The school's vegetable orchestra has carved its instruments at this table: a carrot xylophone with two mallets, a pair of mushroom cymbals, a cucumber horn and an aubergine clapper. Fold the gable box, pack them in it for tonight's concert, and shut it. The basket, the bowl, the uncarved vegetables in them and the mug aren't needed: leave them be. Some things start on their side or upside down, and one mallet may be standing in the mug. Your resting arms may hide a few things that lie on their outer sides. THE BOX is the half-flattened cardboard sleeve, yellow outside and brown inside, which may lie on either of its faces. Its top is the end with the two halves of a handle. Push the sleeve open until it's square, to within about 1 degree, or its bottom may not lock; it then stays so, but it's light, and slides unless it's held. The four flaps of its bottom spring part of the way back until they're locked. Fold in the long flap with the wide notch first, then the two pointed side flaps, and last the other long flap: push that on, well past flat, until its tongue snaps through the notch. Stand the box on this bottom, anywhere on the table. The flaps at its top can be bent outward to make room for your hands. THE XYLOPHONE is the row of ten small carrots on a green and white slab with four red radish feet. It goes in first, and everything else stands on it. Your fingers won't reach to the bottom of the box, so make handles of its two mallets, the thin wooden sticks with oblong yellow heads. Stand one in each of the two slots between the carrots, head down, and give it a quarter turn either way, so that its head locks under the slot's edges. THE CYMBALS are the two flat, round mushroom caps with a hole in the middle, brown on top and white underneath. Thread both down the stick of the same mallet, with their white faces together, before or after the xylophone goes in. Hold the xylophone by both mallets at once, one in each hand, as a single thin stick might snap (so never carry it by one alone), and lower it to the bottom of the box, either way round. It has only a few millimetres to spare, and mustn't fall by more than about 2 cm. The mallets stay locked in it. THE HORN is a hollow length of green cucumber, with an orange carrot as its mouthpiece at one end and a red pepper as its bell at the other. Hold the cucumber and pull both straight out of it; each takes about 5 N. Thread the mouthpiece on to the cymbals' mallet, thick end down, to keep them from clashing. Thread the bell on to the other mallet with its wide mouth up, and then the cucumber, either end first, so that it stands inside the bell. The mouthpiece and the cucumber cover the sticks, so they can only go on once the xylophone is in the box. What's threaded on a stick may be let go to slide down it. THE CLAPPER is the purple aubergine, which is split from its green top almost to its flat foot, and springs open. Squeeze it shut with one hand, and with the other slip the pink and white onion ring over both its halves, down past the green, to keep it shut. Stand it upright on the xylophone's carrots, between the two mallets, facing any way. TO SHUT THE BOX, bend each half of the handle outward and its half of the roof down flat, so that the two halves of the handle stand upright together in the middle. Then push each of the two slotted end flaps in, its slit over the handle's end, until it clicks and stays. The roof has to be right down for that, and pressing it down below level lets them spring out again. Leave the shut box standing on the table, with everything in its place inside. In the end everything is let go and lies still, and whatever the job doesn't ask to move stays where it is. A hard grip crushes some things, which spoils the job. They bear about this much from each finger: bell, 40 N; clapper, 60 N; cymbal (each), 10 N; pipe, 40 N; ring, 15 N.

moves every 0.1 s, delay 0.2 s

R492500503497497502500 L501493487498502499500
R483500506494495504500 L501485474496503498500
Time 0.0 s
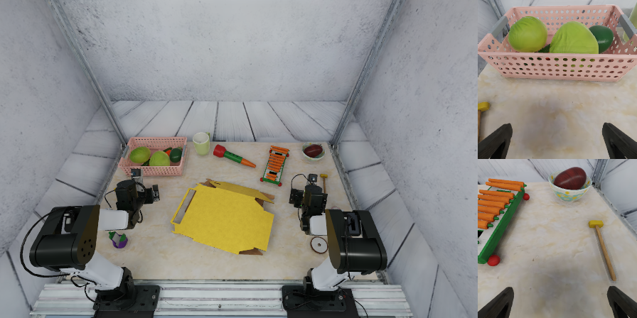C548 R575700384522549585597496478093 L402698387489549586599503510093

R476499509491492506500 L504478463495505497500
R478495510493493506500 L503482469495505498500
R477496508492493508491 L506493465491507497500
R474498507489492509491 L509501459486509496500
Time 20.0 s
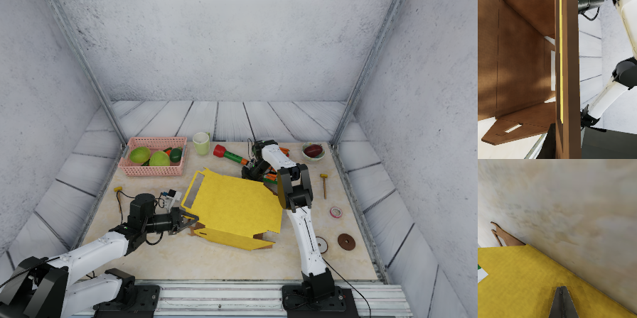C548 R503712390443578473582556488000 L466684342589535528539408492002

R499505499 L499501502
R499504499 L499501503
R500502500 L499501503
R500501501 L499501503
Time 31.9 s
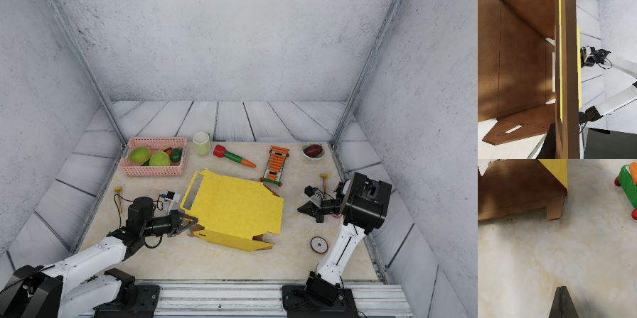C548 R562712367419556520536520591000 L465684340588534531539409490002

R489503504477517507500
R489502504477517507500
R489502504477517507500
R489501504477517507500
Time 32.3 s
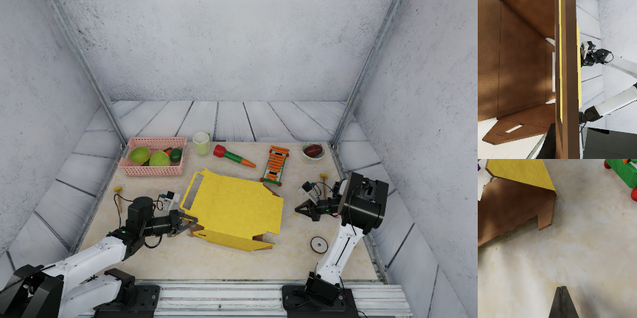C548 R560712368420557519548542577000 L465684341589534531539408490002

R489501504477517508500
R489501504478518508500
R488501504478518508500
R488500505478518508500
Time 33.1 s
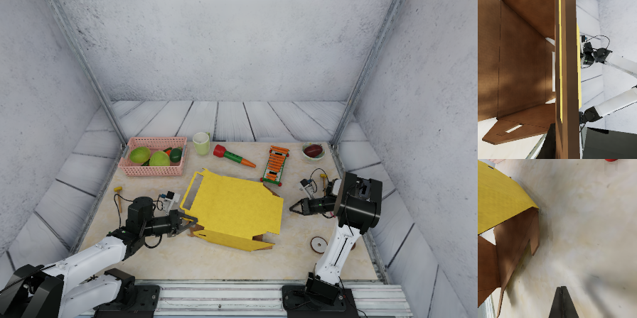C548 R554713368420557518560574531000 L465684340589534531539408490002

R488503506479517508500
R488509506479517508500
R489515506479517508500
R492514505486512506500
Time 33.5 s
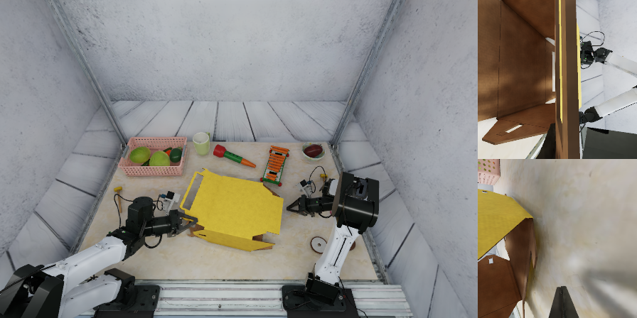C548 R551713369420557517558581503000 L465684340589534531539408490002

R495511505492508505500
R489510505496504504500
R481510504498502503500
R475510504499501503500
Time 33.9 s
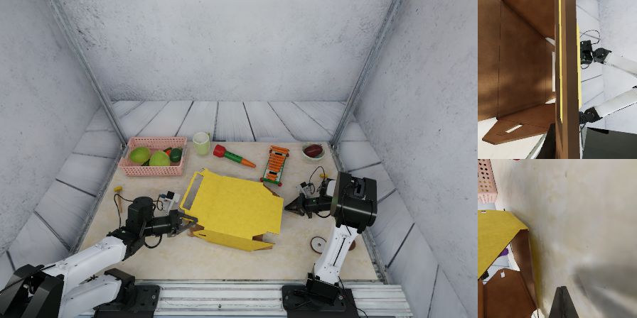C548 R550714370420557519555582488000 L465684340589534531539408490002

R474508506
R478505509502501502500
R481502511504501502500
R488500509504501502500
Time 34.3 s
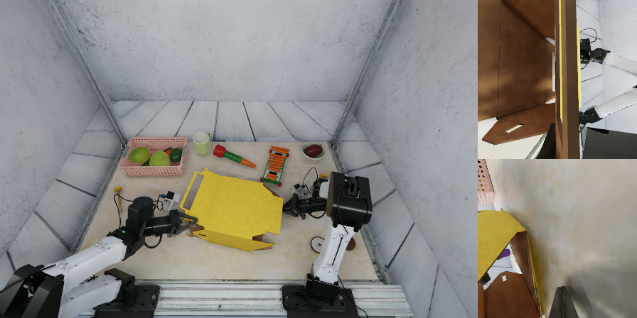C548 R542717370419557516555582485000 L465684340589534531539408490002

R493499507504501502500
R493490507504501502500
R490481506505501502500
R486474506505500502500
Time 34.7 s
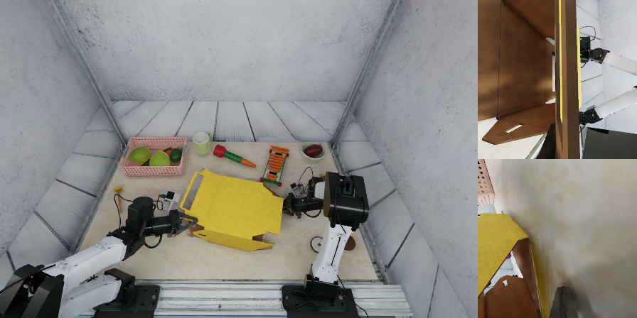C548 R540717372419557517554582484000 L465684340589534531539408490002

R485471505504500502500
R484477504504500507500
R483483504504500512500
R481489505505499518500
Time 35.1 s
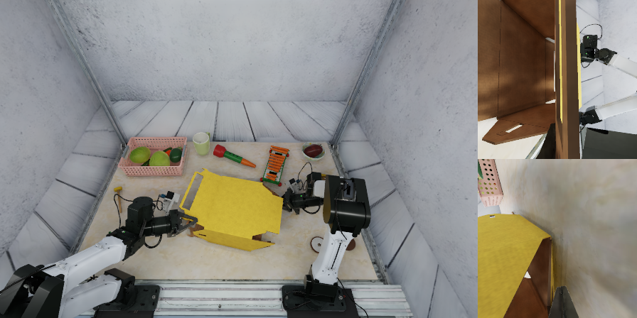C548 R537709373419556519554583486000 L465684341589534531539408491002

R479491505507499523500
R474493507507498519500
R469497508506498515500
R468497509506497510500
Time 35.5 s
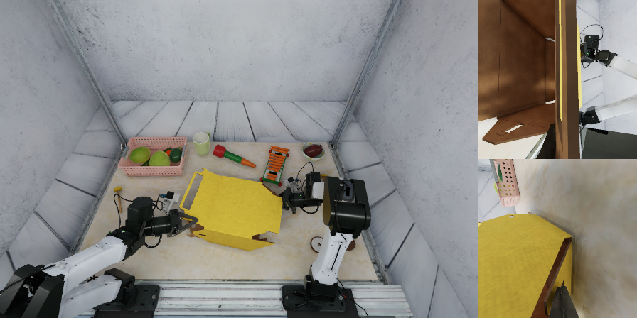C548 R532706373412543521541590486000 L465684341589534531539408492002

R467496508505497508500 L502500498
R475496506505497507500 L504501495
R481497503505497506500 L505501492500504500498
R500495498505496505500 L506500490500506499498
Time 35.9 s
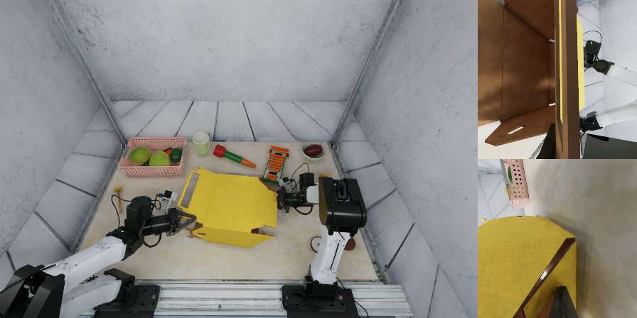C548 R526706376411540523537592486000 L463684343586535537540409494002

R516493493505496504500 L506500489500506499498
R530490490505496504500 L507501489500506499498
R530491493506498503500 L506501490499506499498
R529495485506497503500 L504501493499504500498
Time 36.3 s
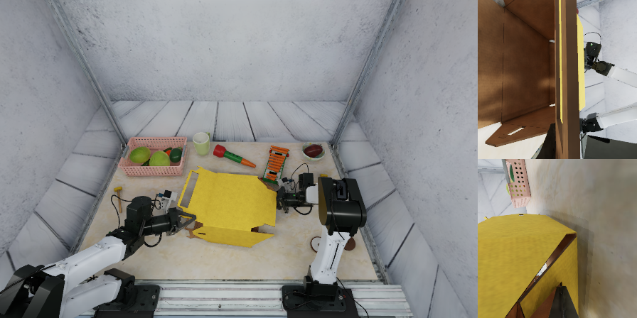C548 R530704375410538522535592486000 L464684342587535535539408493002

R526499475505496502500 L502501495
R529500470504496502500 L501501497
R522501476504497502500 L500501498
R518497473503497502500
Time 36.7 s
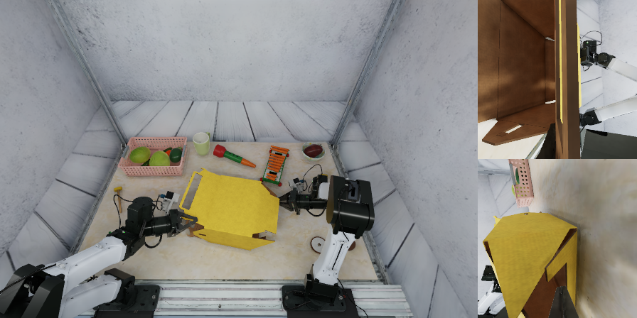C548 R541702370410537523535593488000 L465684341589534532538408492002

R516493469503497501500
R517490469503497501500 L499503501
R515480469503498500500 L499503501
R509472469504497498500 L499502501
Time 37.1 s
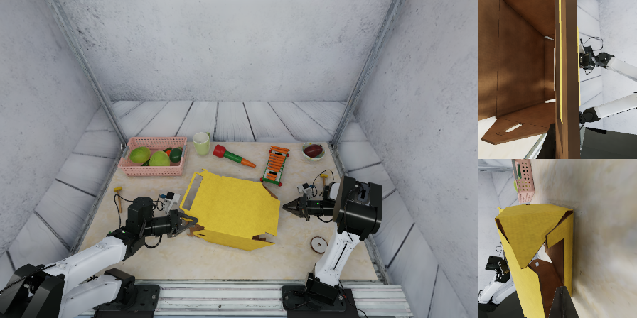C548 R548700362409535524533594487000 L465684340589534531538408492002

R504465469504497497500 L499501502
R502475475502497498500 L499502502
R500478473499497499500 L499502502
R500480472497496500500 L499501502
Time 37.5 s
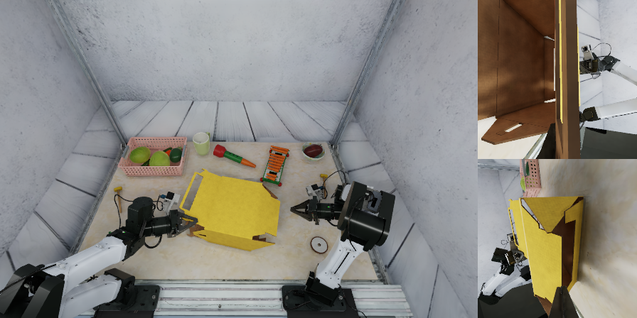C548 R551689355410536526535593492000 L465684340589534531538408492002

R501478472498497499500
R501481477499497499500 L499501502
R499485479497495497500 L499501502
R498490481496494496500 L499501502
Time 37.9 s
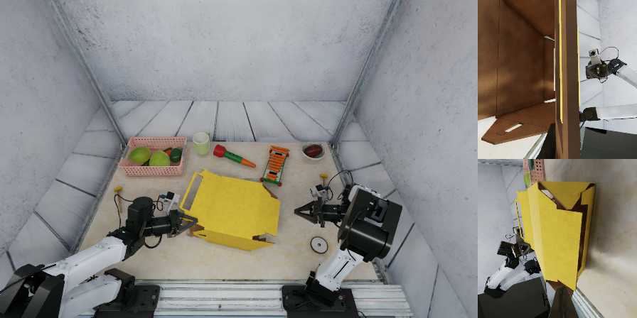C548 R552682348410537524535593491000 L465684340589534531538408492002

R499491484497494495500 L499501502
R500493486497495495500 L499501502
R501495489498496496500 L499501502
R499499489496494494500 L499501502
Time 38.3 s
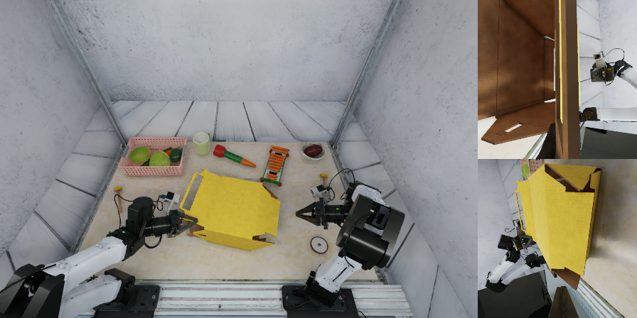C548 R551678344411540519539591489000 L465684340589534531538408492002

R498501490495493493500 L499501502
R497502490494492491500
R496503489493492491500
R497503491494494493500 L499501502
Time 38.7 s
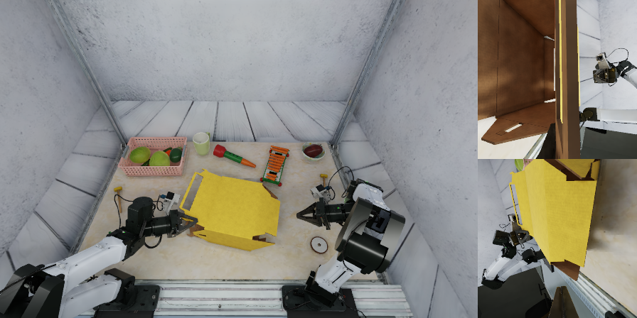C548 R550676341412546513545589489000 L465684340589534531538408492002

R499504494495496496500 L499501502
R500503496496498498500 L499501502
R500503498497498499500
R500502498498499499500
